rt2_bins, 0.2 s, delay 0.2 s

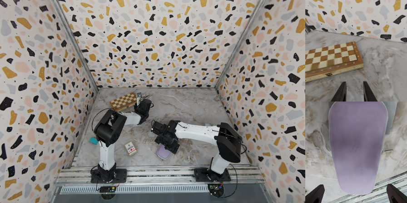R 149 -37 73, 0 1 -100, -55 -84 -1, 94. L 477 151 117, 89 28 -37, 30 -96 0, 25. Camera -145 62 870, 64 -2 -77, -1 -100 1

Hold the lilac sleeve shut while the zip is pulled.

0 128 128 123 128 128 128 0 128 128 128 128 128 128 188
